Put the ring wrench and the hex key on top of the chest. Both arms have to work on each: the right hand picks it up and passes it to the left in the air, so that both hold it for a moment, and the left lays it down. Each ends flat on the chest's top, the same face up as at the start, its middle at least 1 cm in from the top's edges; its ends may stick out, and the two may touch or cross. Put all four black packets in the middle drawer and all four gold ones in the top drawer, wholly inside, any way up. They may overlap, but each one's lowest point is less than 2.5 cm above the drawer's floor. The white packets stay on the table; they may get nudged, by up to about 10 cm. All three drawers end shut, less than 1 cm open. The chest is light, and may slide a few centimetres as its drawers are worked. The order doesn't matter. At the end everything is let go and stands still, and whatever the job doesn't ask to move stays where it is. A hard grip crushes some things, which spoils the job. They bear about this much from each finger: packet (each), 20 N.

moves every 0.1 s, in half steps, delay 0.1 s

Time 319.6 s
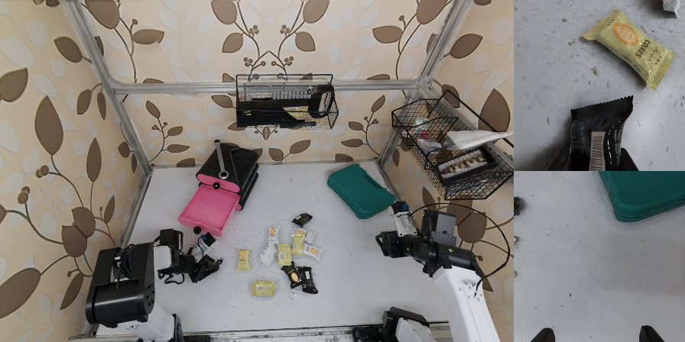C545 R600672351492576565599500512055 L463712344568569526556474421028

L499494506
L499496506
L499498506
L498498504
hold
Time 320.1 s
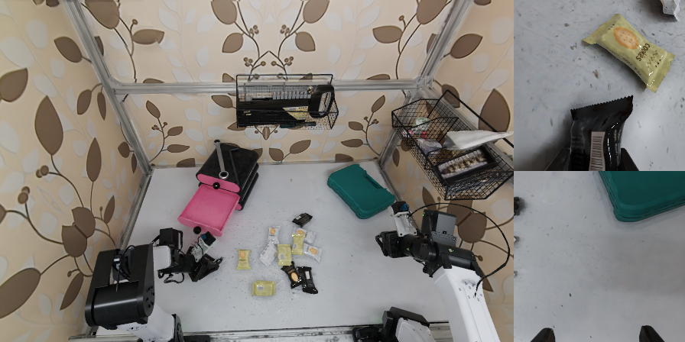C545 R600672351492576565599500512055 L463711345567569527556476421028

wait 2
L502484482488500499500
L505468463478498498500
L492436475478490506500
L483414487483484514500
L472378521507472532500
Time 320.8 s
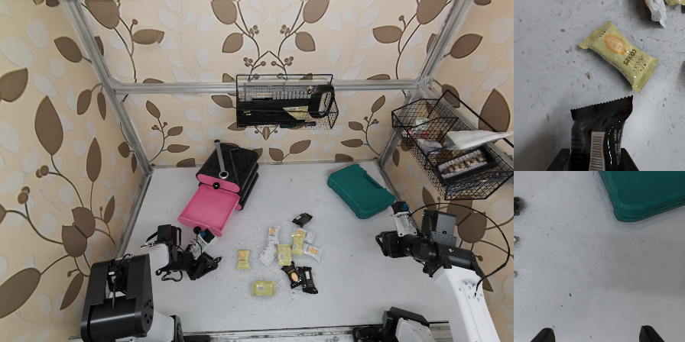C545 R600672351492576565599500512055 L462703344566571525558473423028

L470354545526464548500
L476358568541456555500
L476374593547448554500
L471432621537444551500
L467466650533440549500
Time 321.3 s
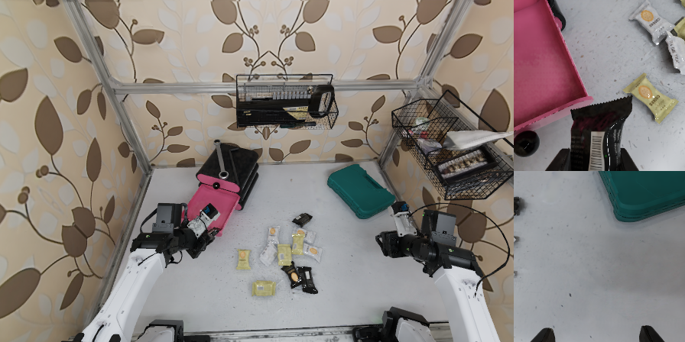C545 R600672351492576565599500512055 L462674355539575553572512431028

L472484679532446545500
L484490696536452539500
L498500683540466524500
L513504666545480512500
L519512625544492500500
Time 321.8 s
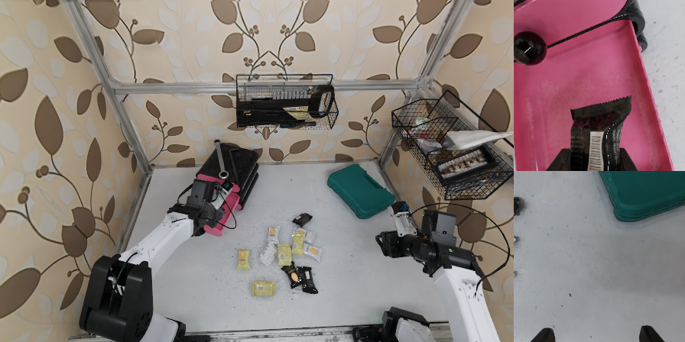C545 R600672351492576565599500512055 L462679384506575565578537450028

L523512596542500494500
L523512572537506491500
L519528553529508491500
L513532537522506494500
L510526527518506496500
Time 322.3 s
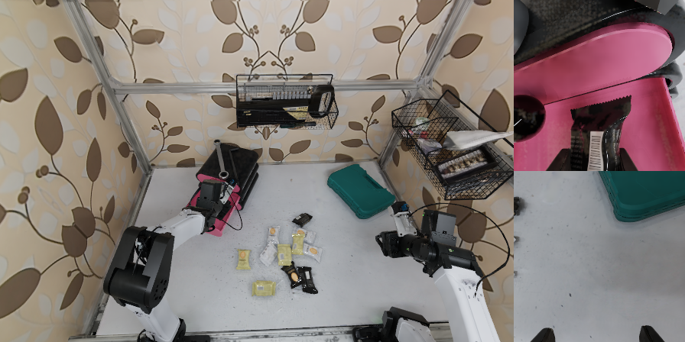C545 R600672351492576565599500512055 L465686398508565576579542456028

L506514520514504499500
L499512514510500499500
L499512508506500501507
L496514504
L496512502
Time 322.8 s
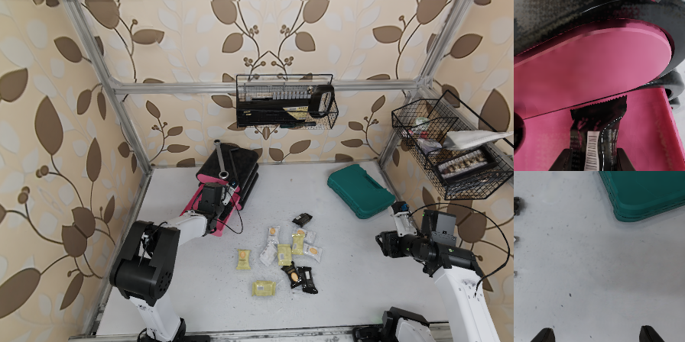C545 R600672351492576565599500512055 L466689400510561578579543456025

L496512502
L496512502
L496512502
L496512502
L498506504
L498498504
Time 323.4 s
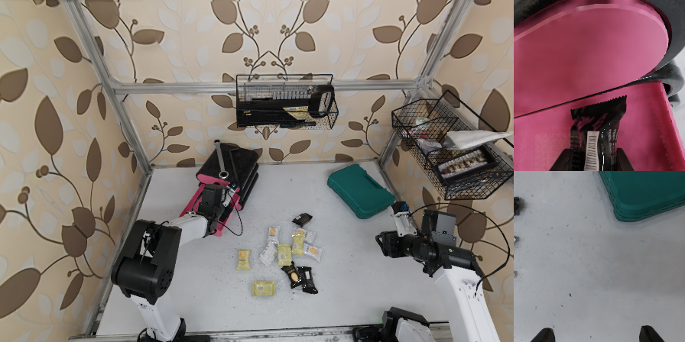C545 R600672351492576565599500512055 L466691400510561578578544456024

L498496504
hold
hold
hold
hold
L491512491494496503522
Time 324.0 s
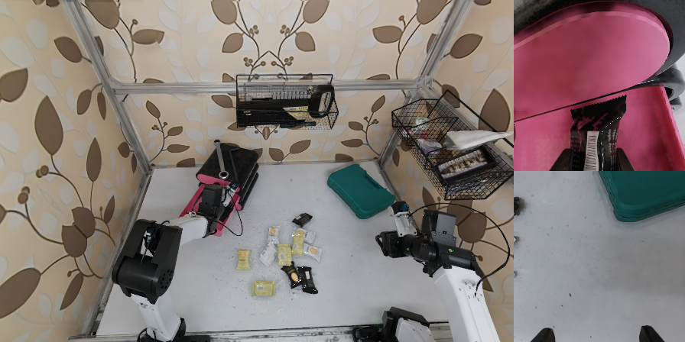C545 R600672351492576565599500512055 L467690400510560579578544456024

L486524483486494505522
L479522464477490508512
L471518444467486513500
L471484428465480513500
L472452416463476513500
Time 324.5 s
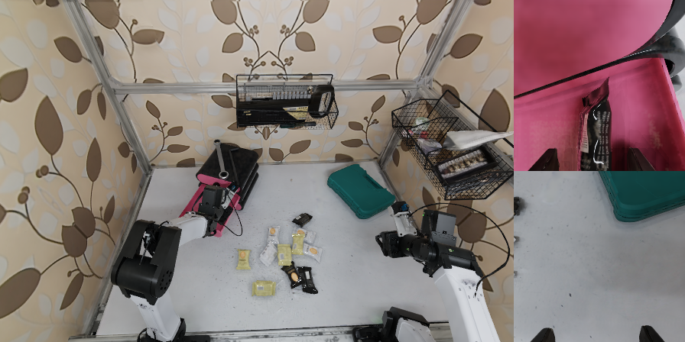C545 R600672351492576565599500512055 L464693397505567574578544455046

L495406418476474500500
L519370424489472489500
L544378414500470476500
L559402402503468468500
L574448383501466466507
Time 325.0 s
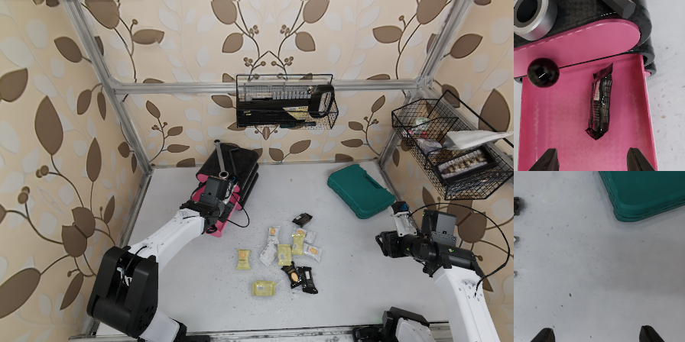C545 R600672351492576565599500512055 L468673384500571570585537462046

L583478376497464468507
L585504372494462472509
L579520370492460477506
L569528375492458481506
L565530380493456485500
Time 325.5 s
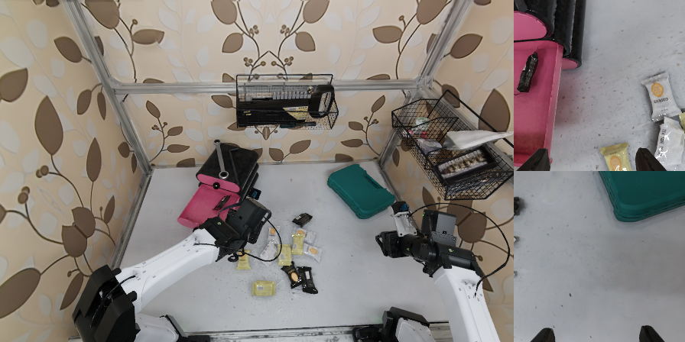C545 R600672351492576565599500512055 L492669361507571570593520470058

L564536386491456489500
L569530391493458489500
L571524391493458489500
L571524391493460489500
L572528389491462491500
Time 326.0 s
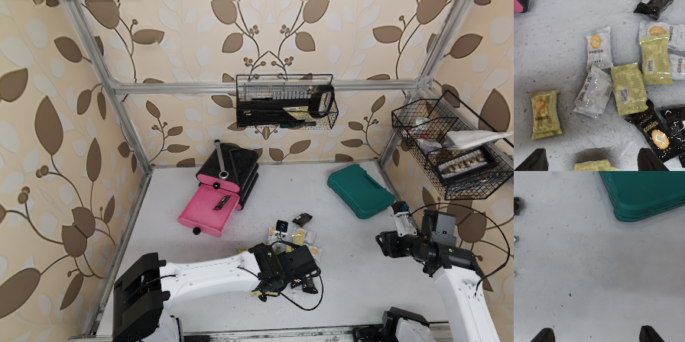C545 R600672351492576565599500512055 L514678336503577563598510483060

L570534387491464491500
L571538391491466493500
L571542397491470493500
L569542415491476493500
L566544432493480491500
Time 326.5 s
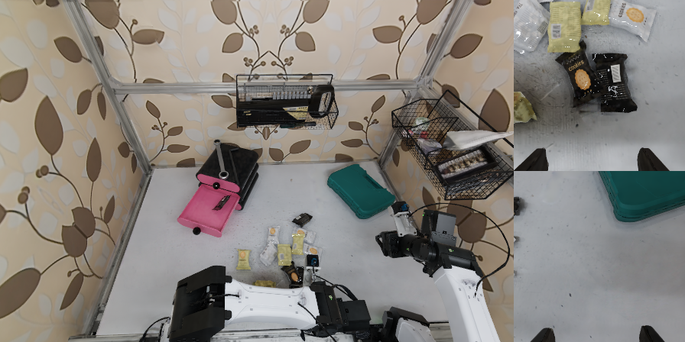C545 R600672351492576565599500512055 L537688314503581558600500496060

L533542467496486496500
L505542493498488504500
L483532510501492510500
L475526514503494512500
L471518515503494512500
